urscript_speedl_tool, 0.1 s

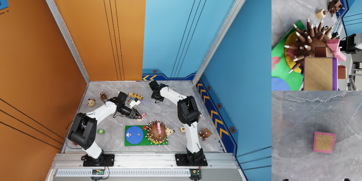R 199 815 599, 20 89 41, 91 -2 -41, 60. L 23 720 359, 86 47 -21, 36 -84 -40, 31. Camera 884, 0 76 65, 100 1 0

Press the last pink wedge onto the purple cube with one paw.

speedl(in_tool([0.001, 0.005, -0.002, 0.00, 0.00, 0.00]), a=5) # right
rq_move(95) # right
speedl(in_tool([0.000, 0.000, 0.000, 0.00, 0.00, 0.00]), a=5) # left
rq_move(255) # left
